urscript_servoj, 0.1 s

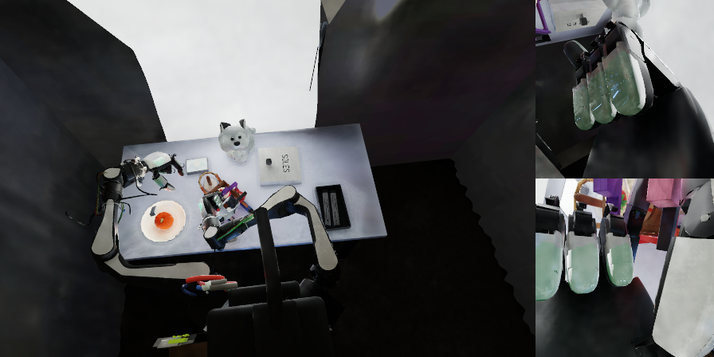R joints -18 -131 68 -73 -89 -53, 351 108 139, 32 -68 -66, -70 -64 32, 28, tips 30 93 69, 35 43 75, 15 70 -3, 30 67 -19, 44 66 -31. L joints 17 -41 92 89 -55 -54, 426 322 216, -27 -50 -82, 88 -47 -1, 54, tips 5 -115 87, 5 -36 91, 16 -80 19, 36 -79 13, 54 -79 7. Camera -182 -5 1281, 48 -3 -88, -9 -100 -1
servoj([-0.3201, -2.2928, 1.1914, -1.2681, -1.5610, -0.9301]) # right
rq_move(183) # right
set_thumb([0.030, 0.093, 0.069]) # right
set_index([0.035, 0.043, 0.075]) # right
set_middle([0.015, 0.070, -0.003]) # right
set_ring([0.030, 0.067, -0.019]) # right
set_little([0.044, 0.066, -0.031]) # right
servoj([0.2976, -0.7132, 1.6124, 1.5592, -0.9562, -0.9430]) # left
rq_move(114) # left
set_thumb([0.005, -0.115, 0.087]) # left
set_index([0.005, -0.036, 0.091]) # left
set_middle([0.016, -0.080, 0.019]) # left
set_ring([0.036, -0.079, 0.013]) # left
set_little([0.054, -0.079, 0.007]) # left

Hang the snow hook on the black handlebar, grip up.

servoj([-0.2970, -2.2644, 1.1751, -1.2604, -1.5927, -0.9420]) # right
rq_move(166) # right
rq_move(99) # left
set_thumb([0.005, -0.114, 0.087]) # left
